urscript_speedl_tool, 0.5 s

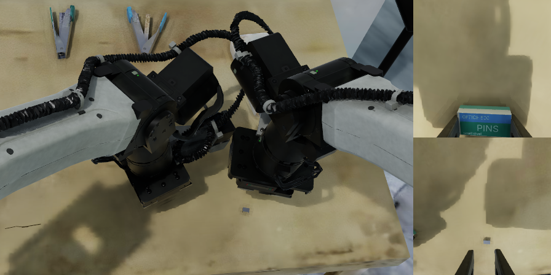R 157 649 319, -6 99 9, 99 7 -12, 21. L 29 688 336, 16 98 14, 47 5 -88, 48. Camera 703, 12 85 51, 99 -14 0

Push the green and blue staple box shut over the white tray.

speedl(in_tool([-0.001, 0.000, 0.001, 0.00, 0.00, 0.00]), a=5) # right
rq_move(198) # right
speedl(in_tool([0.000, 0.000, 0.000, -0.01, 0.00, 0.00]), a=5) # left
rq_move(133) # left
